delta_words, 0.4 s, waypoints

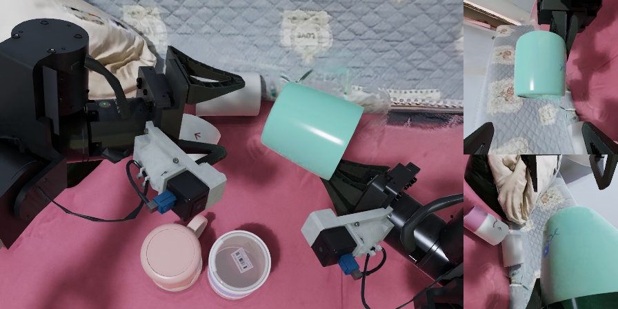R 109 502 197, -72 12 69, 26 -87 42, 6. L -9 438 222, 90 35 26, -21 87 -44, 92. Camera 744, 0 92 38, 100 0 0

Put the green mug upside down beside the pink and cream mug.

R right 2 down 4 away 3 cw 1 close 5 L right 0 tipaway 0 open 1
